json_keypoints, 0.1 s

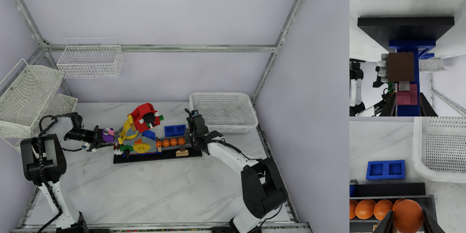R 415 -149 134, 68 6 -73, 8 -100 -1, 39. L 387 247 112, 9 -83 -54, 100 9 2, 29. Camera -120 -41 891, 65 -2 -76, -2 -100 1
{"right": {"points": [334.0, -155.9, 221.6, 413.1, -119.3, 134.0, 417.9, -177.9, 133.6]}, "left": {"points": [376.5, 347.2, 177.3, 411.2, 249.2, 112.5, 362.2, 244.9, 111.5]}}

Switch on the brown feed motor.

{"right": {"points": [333.9, -156.0, 221.5, 413.2, -120.9, 134.0, 417.7, -176.4, 133.6]}, "left": {"points": [373.9, 346.7, 174.2, 406.9, 247.3, 110.9, 358.8, 243.0, 110.9]}}
